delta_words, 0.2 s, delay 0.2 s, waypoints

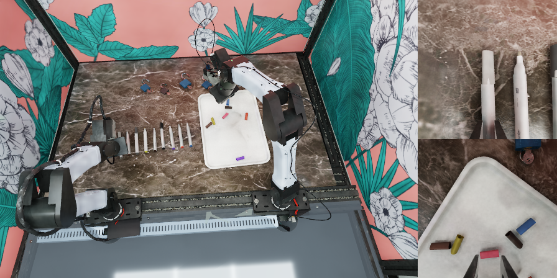R 30 793 604, -19 96 22, 78 1 63, 21. L -381 871 426, -9 87 48, 97 -3 23, 11. Camera 888, -2 88 47, 100 2 0

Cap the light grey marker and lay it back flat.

R right 28 down 23 away 3 tipnear 5 ccw 22 tipright 10 close 1 L left 11 down 1 away 3 tipaway 1 ccw 2 tipleft 3 open 13
